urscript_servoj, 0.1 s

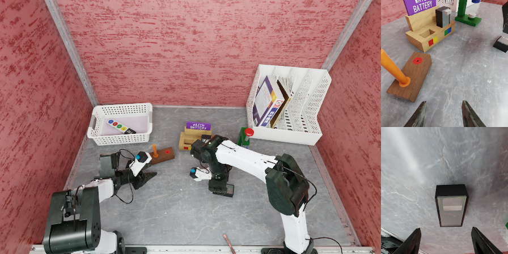R joints 47 118 94 -79 6 -30, 249 -74 69, -6 -25 -97, 97 -23 0, 68. L joints 8 83 27 8 54 42, 307 217 80, 51 -74 -45, -82 -57 0, 45. Camera -128 71 884, 64 -2 -77, 0 -100 2
servoj([0.8133, 2.0626, 1.6372, -1.3707, 0.1103, -0.5305]) # right
rq_move(69) # right
servoj([0.1451, 1.4437, 0.4641, 0.1378, 0.9390, 0.7406]) # left
rq_move(133) # left

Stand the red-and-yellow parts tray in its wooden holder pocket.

servoj([0.8089, 2.0726, 1.6627, -1.3476, 0.1005, -0.5289]) # right
rq_move(68) # right
rq_move(132) # left
